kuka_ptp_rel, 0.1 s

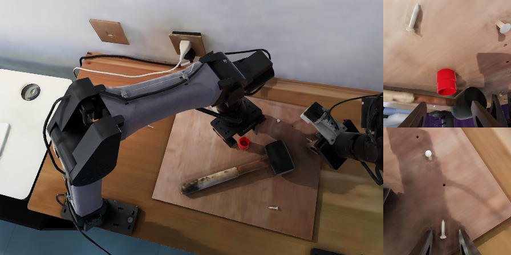R joints 9 88 40 -21 -21 -43, 286 -196 22, 27 41 -87, 83 -55 0, 35. L joints -44 117 91 -58 23 -94, 249 -20 64, -21 -34 -92, 75 -65 6, 58. Camera 50 -1 709, 29 17 -94, 22 -97 -11

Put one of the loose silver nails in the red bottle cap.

R: GRIP(34.1)
L: PTP_REL {A1 0.19, A2 0.36, A3 1.14, A4 -2.42, A5 -1.08, A6 4.59}
